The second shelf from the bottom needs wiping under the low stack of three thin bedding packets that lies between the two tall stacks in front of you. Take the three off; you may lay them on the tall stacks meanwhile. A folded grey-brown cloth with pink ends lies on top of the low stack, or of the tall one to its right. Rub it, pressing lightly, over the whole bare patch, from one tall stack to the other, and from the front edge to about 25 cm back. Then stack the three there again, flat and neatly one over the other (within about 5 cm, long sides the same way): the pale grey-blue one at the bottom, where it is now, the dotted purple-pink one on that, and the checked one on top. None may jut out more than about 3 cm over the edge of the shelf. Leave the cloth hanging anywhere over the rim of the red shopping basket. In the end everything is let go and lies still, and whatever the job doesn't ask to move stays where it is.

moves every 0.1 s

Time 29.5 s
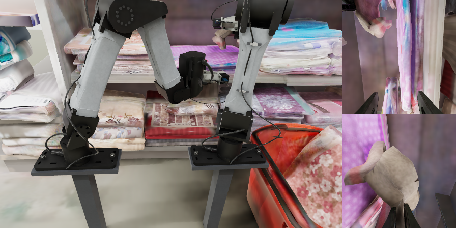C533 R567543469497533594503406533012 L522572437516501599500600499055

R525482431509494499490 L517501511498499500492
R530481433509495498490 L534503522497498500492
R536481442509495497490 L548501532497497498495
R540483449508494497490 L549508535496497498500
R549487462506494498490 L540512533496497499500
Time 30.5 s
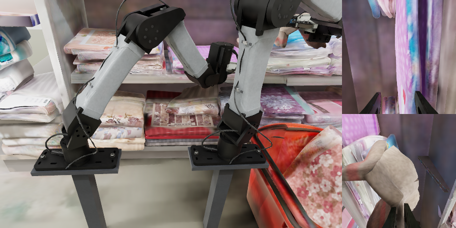C533 R616530436498514599506401514012 L543571457512507599501600493047

R545483495506493497490 L507512530
R519490498504493498490 L508512529
R501494501503494498490 L507512521
R501495501502495498490 L506512513
R503497501501497499490 L506513507
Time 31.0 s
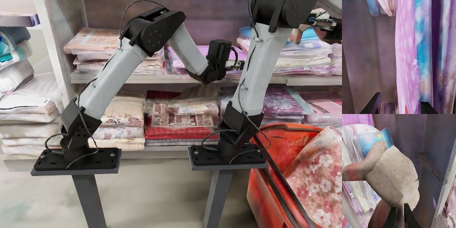C533 R623528435494510599504401510012 L544572464512507599502600493047

R504498501501497498490 L506512506
R504500501 L505512506
R503502500 L505513506
R502501499 L503512505
R502499499 L501507503
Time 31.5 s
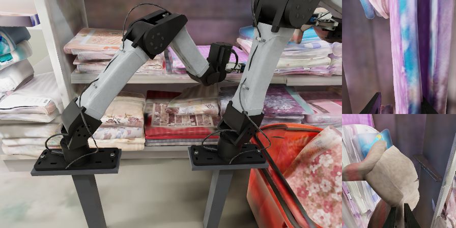C533 R624527435492510599503401510012 L545575465513508599501600492047

L500501502
L500498501
L500498501
hold
hold
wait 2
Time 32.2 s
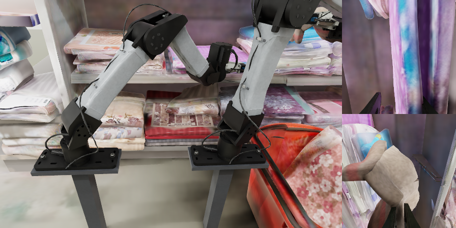C533 R624527435492509599502401510012 L545575466513508599500600492047

L499500500500499500460
L499500500500499500460
L500500500500499500476
L499500500500500500488
L500500500500500501488
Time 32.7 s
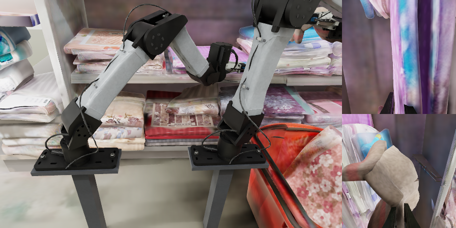C533 R624527435492509599502401510012 L545575466513508599502600492014

L500500500500500501488
L499494493502500502490
L498488485504501502490
L497483479506502503490
L496477475508502504490
L497470471508502505490
L499465468509503506490
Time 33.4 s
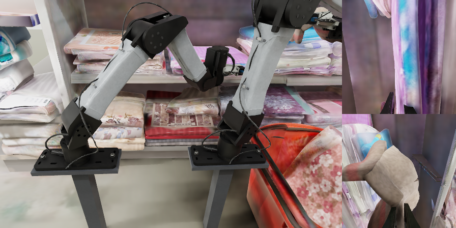C533 R624527435492509599502401510012 L543575461514503599500600497013

L500465474508502505490
L501466482506502503490
L501468487505502501490
L501469488505502500490
L502470489504502500490
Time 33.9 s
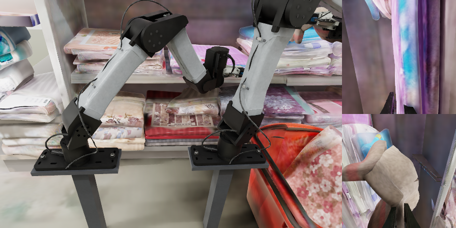C533 R624527435492509599502401510012 L543573458514501599495600499013

L502470489504502500490
L502471491504502499490
L502474494504501497490
L500477498503500495490
L499480502502500494490
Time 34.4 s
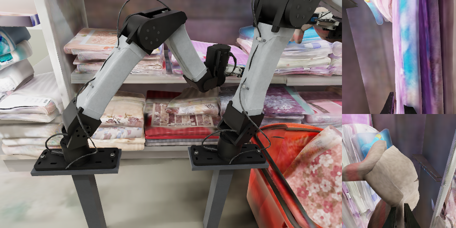C533 R624527435492509599502401510012 L544569455516500599491600501013

L498484503502500494490
L498489502501500494490
L500495501501500496490
L501498501500500497490
hold
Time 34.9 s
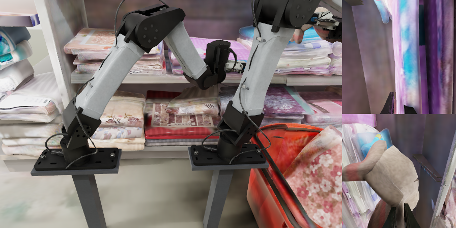C533 R624527435492510599502401510012 L544566455516498599494600503013

hold
hold
L489483492501501506490
L477467484501502513490
L459454480502502513490
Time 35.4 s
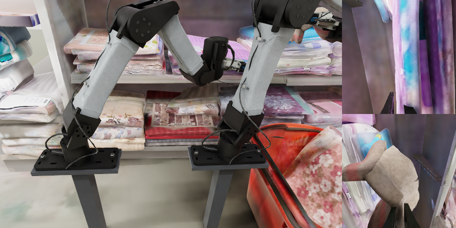C533 R624527435492510599502401510012 L540561452518500598489599502013

L448447483505501509490
L436459490505500504490
L427477495502499503490
L422495498500499501490
L422504497499501500490
